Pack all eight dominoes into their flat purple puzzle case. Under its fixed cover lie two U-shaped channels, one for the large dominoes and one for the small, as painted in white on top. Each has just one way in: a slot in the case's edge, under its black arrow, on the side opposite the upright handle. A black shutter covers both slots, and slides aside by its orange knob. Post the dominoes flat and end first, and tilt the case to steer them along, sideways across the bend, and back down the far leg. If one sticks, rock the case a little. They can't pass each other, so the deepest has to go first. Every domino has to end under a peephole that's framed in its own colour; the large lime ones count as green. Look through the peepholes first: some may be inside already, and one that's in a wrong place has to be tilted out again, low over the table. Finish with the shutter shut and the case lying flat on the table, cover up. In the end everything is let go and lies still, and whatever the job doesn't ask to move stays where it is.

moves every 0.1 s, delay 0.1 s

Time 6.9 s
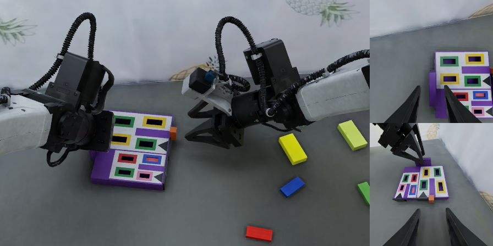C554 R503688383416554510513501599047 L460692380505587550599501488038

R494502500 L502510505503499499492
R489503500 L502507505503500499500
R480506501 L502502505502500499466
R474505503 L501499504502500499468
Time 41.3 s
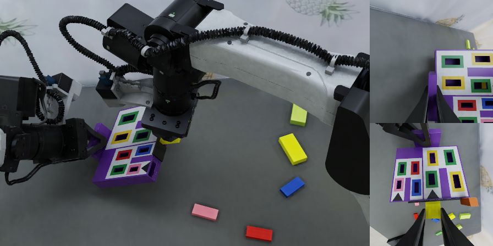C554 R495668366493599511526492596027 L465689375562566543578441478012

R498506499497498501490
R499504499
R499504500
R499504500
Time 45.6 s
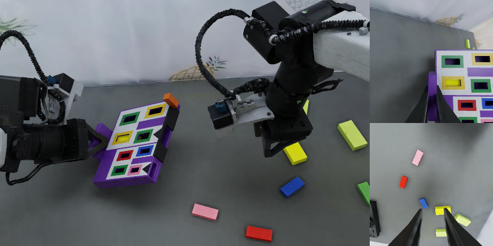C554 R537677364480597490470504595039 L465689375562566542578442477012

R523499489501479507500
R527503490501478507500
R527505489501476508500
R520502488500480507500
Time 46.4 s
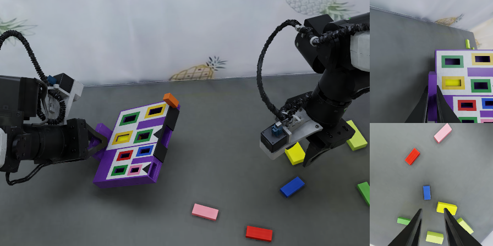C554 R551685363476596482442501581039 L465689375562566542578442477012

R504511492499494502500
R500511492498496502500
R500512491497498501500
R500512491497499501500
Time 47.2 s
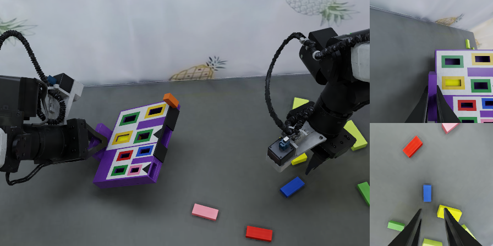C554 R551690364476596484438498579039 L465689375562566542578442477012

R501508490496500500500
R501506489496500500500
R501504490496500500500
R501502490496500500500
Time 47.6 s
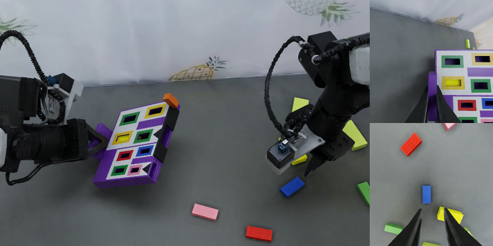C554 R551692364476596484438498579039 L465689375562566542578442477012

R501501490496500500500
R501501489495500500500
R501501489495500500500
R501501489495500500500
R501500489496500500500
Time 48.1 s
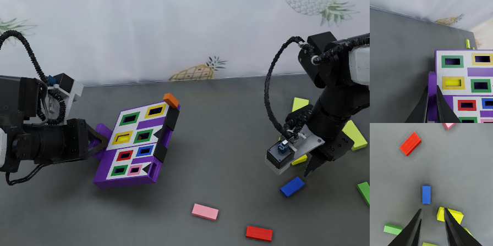C554 R551692364476596483438498579039 L465689375562566542578442477012

R501500489496500500500
R501500489496500500500
R501500490496500500500
R501500490496500500500
R501500490496500500500
R501500490496500500500
R501500490496500500500
R501500490496500500500
R501499491497500500500
R501499493
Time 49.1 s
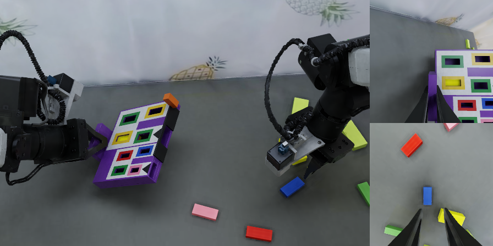C554 R551693363475595482439499579039 L465689375562566542578442477012

R502498494
R501498495
R501498495
R502498495
R502498495
R502498495
R502498495
R503502493
R504507492498501499500
R504514491
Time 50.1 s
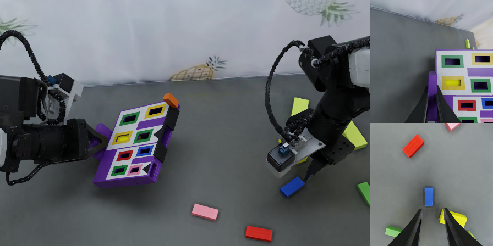C554 R552694360476595479439502579039 L465689375562566542578442477012

R504517495500502500500
R502517501502502501500
R500516507504502501500
R498514510505501501495
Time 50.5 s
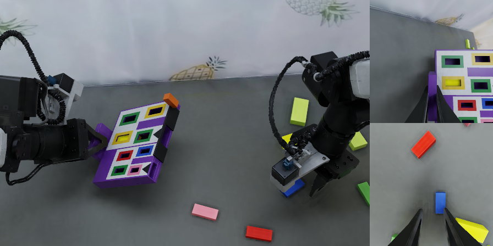C554 R554698357476594477440504580039 L465689375562566542578442477012

R497512510504501501495
R497511510504501501462
R498511508504501500465
R502511504501500498487
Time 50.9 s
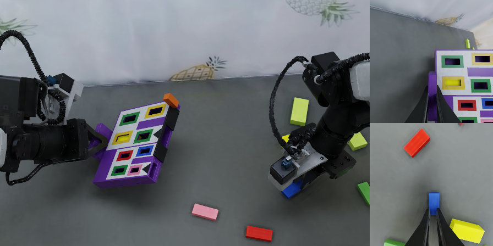C554 R552699358473594479440500580000 L465689375562566542578442477012

R502511504501500497500
R502511504501500497500
R502511504501500497500
R502511504501500497500
R502511504502500497500
R502511504501500497500
R503511504501500497500
R503504504501500497500 L505500497
R502497504502500497500 L510500493
R502482503502501497500 L519500487
R501468502502503497500 L528500480
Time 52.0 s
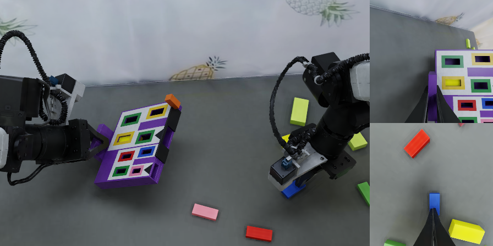C554 R552699358473594479440500580000 L467689374562567541578442477012

R501465502502503497500 L523500482
R498456500505508496500 L523499483502497499490
R496453494505514495500 L524498485503495499490
R495455490505515494500 L523497487503495499490
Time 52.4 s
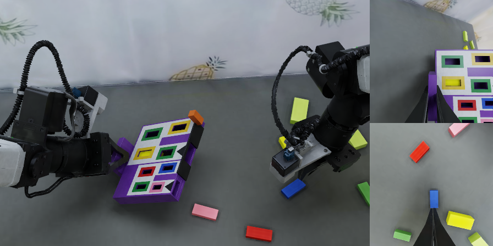C554 R552689357472594482444500583000 L477690366562568539578442476012

R493458488505520493500 L527496485503496498490
R492462486506524491500 L527496487504494498490
R491467484507528491500 L524496489504493499490
R491471483507531491500 L522495491504494498490
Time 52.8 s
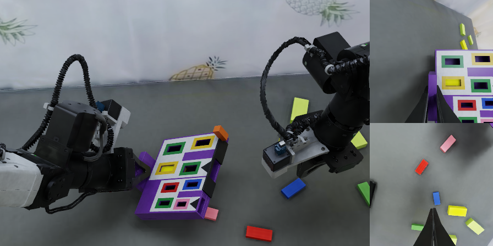C554 R547677351474596492461497592000 L489690357563569536578443475012

R493477483507533491500 L513494499505493498490
R495483483506535490500 L508493504505493497490
R496486483507535490500 L503494507505493497490
R496486486508536491500 L501494507505494497490
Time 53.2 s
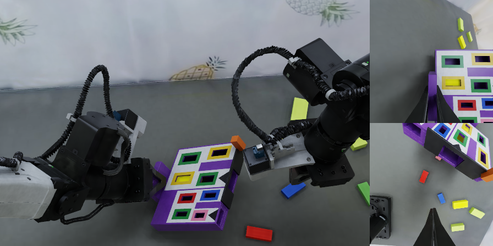C554 R542672342480598501484496599000 L492690356562569537579443477012

R496485487510536492500 L500494507506495498490
R496484488511537492500 L500494506506496498490
R495482490512537493500 L500494506506497498490
R494479492514538494500 L500494506505497497490
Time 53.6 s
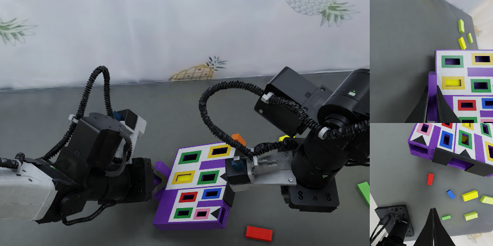C554 R540671333492599507510494599000 L492690356561570538579443478012

R490476496516537496500 L500494506505497497490
R486476498516535497500 L500494506505497497490
R481481501514532497500 L500493506505497497490
R479484504513527498500 L500494506505497497490
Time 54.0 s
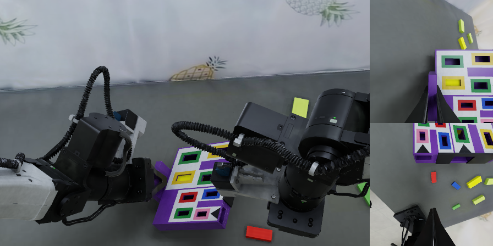C554 R535667327502599514534486593000 L492690356561570538579443478012

R482486507512522500500 L500494506505497497490
R483487510511516501500 L500494506505497497490
R484489512511511502500 L500494506506497497490
R483490513510507502500 L500494506506497497490
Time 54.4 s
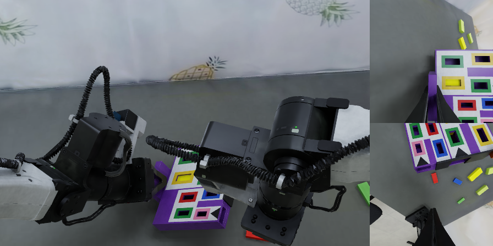C554 R531667327507598516545482588000 L491691356561569539579443478012

R484491512510504503500 L501493506505498498490
R483490513509503503500 L502491507505498497490
R485489512509502504500 L502491507505498497490
R484489512509502504500 L502491507505498497490
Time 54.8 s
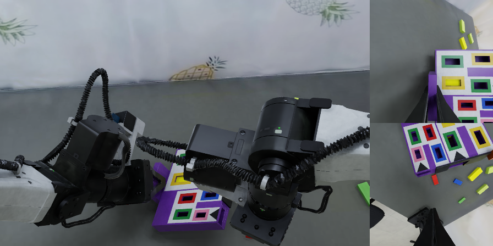C554 R529667327508598516546482587000 L491691356561569539579443479012

R484490512509502504500 L502491507505498497490
R482490512509502504500 L502491507505498497490
R484490512509502504500 L502491507505498497490
R487490511509502504500 L502492506505498498490
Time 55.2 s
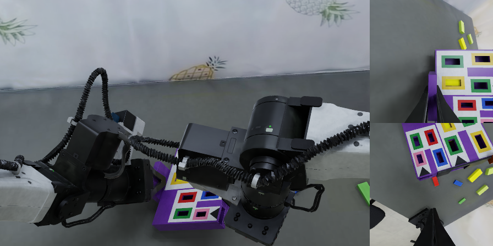C554 R528667327509598516546482587000 L492689357561567541579442478012

R488489511509501504500 L501496504503499499490
R488489511509501504500 L500499502
R488490511509501504500
R489490511509501504500
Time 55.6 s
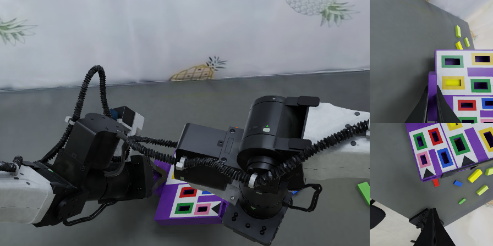C554 R527667327508598516547482587000 L492688358561566543578442477012

R489490511509501504500
R489490511509501504500
R489490511509501504500
R489490511509501504500
R490491510508501504500
R493494508507502503500
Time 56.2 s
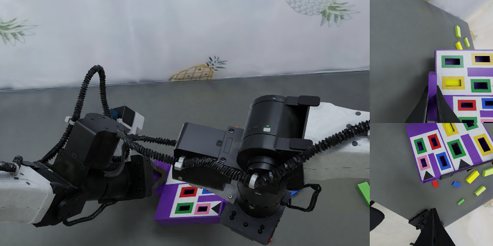C554 R526665329507598521547478586000 L492688358562566543578442477012

R495497506505501502500
R495498505503501502500
R495499504503501502500
R495499504502501502500
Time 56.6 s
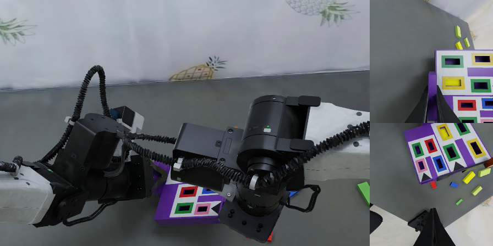C554 R526665329507597522547477585000 L492688358561566543578442477012

R495499504
R495499504
R495499504502500502500
R495498504502500502500
R495499503
R495499503
R496499503
R496499503
R496499503
R498500505501498503514
R500501507501496503506
R505504511499490504500
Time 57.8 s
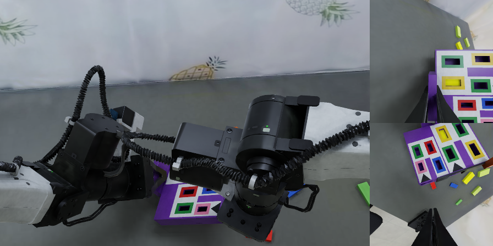C554 R525665330505597523547477585005 L492688358561566543578442477012

R511507514498485504500
R518509517496480505507
R518509516494474507507
R517510515493470508509
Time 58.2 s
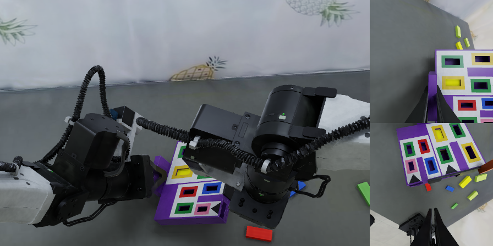C554 R532667337502598521535479591010 L492688358561566543578442477012

R515511514492467509506
R512512513492465510508
R511512513492464511506
R510512512492464511508
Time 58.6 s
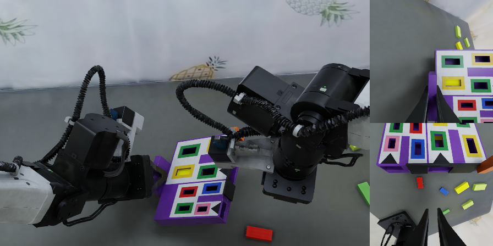C554 R540671345494599513514488598020 L492688358561566543578442477012

R510511512493463512506
R509511511493463512508
R510514510492463512505
R510517510491462511508
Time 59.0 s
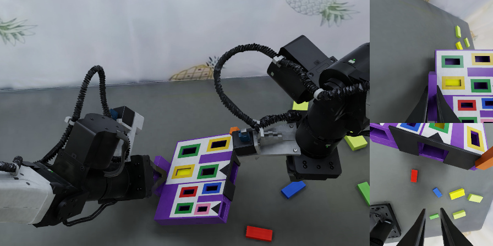C554 R546674352486599503487495599029 L492688358561566543578442477012

R510517511491463512506
R508515512493464513507
R506512513494466514505
R503515509495470514506
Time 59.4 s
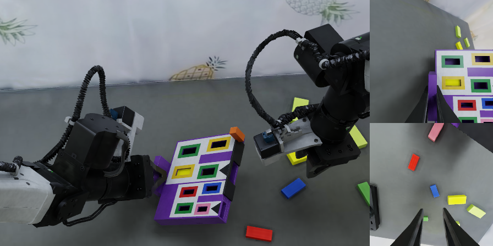C554 R552681359482598490461502592038 L492688358561566543578442477012

R501517505496475512500
R498516500496480511500
R495514499498487510500
R493513498498492509500
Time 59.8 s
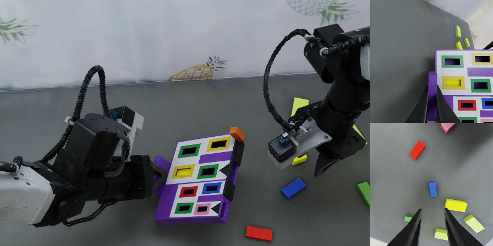C554 R554686361481597484446503584041 L492688358561566543578442477012

R493513496498495509500
R494514492497497508500
R495514490496498507500
R495511489496498507500
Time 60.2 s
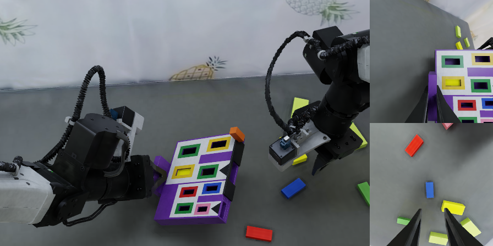C554 R554688362480597485444501583041 L492689358561566543578442477012

R494511490496498507500
R495512489495499506500
R495513488495499506500
R495510488495499506500
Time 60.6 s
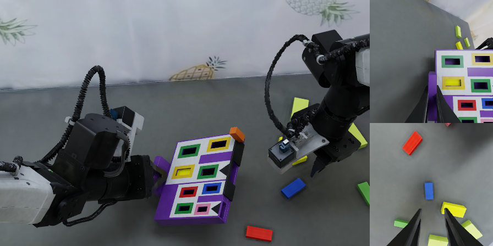C554 R554691362479597486444500583041 L492689358561566543578442477012

R495507488495499506500
R495505488495499506500
R495505487495499506500
R496505487495499506500
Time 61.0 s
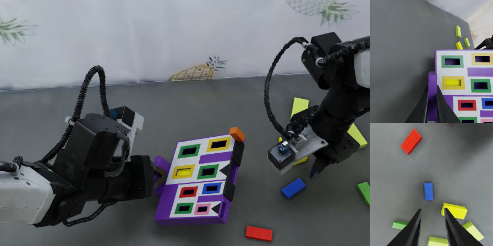C554 R553691363479597486444500583041 L492689358561566543578442477012

R496505487494499506500
R496505487494499506500
R496505487494499506500
R496504487495499506500
R495504487495499506500
R496504487495499506500
R496504487495499506500
R496504487495499506500
R496504487495499506500
R496504487495499506500
R496503489495499505500
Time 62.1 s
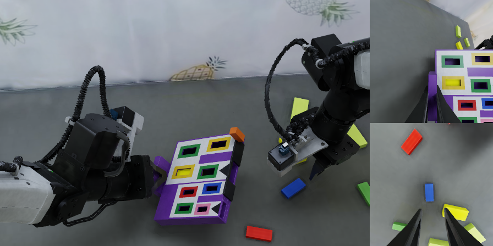C554 R553692361478596484443501582041 L492689358561566543578442477012

R496501493497499504500
R497500496498499503500
R498500496
R499500497
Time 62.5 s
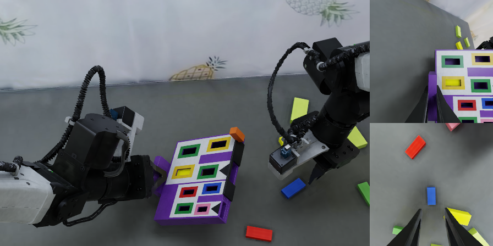C554 R553692360475595483443500582041 L492689358561566543578442477012

R499500497
R500501497
R500501497
R500501497
R500501497
R500506496
R501511496
R501518497
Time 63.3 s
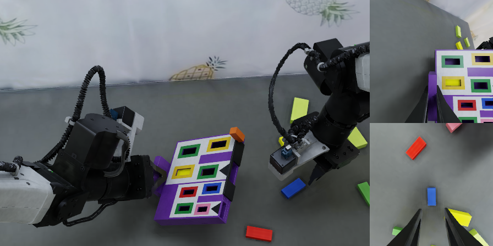C554 R553694359475595481442501582041 L492689358561566543578442477012

R501522499500499500500
R500520502501499500496
R499517504
R499512505502499501495
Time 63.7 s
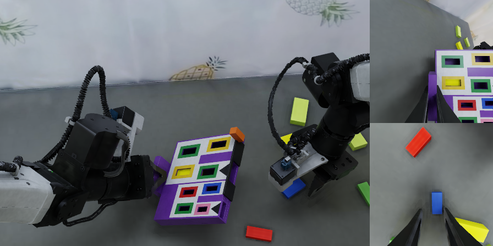C554 R553700358475595479442502581037 L492689358561566543578442477012

R499510504
R499507503502500500464
R500507503501500500465
R502507500500500499483
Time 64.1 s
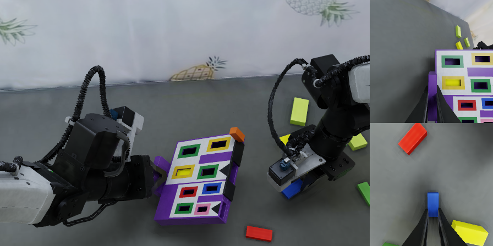C554 R553701359473594481442500581017 L492689358561566543578442477012

R502506499500500498483
R502507499500500498483
R502507499
R502506499
R502507499
R502506499
R502500499
R502493499
R501478498
R500464497501502498490
R500461498501502498490
R498453495503508497490
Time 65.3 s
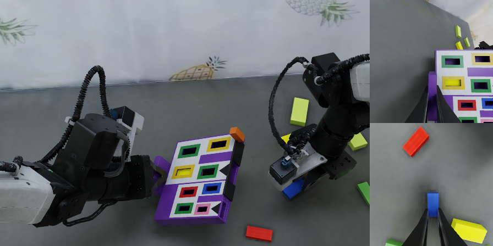C554 R553696359473595482442499581017 L492689358561566543578442477012

R496451489502513495490
R495453484501515495490
R493455481503520493490
R493460479503525492490
